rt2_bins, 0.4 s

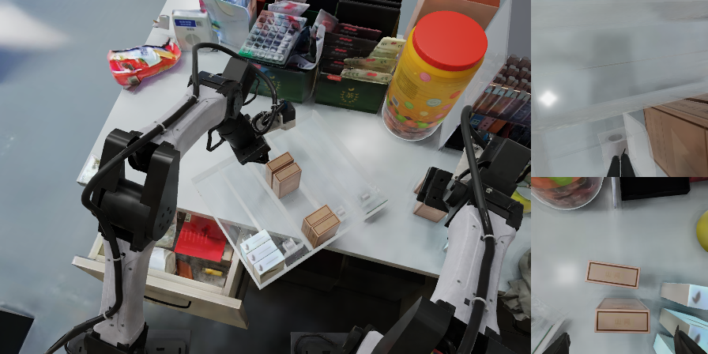R 292 -375 136, 48 -20 -85, -37 -93 2, 72. L 402 -29 44, -8 -45 -89, -87 -40 28, 0. Camera -21 -42 860, 42 1 -91, 2 -100 0

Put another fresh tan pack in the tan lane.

0 128 128 118 130 130 127 51 128 128 128 128 128 128 255
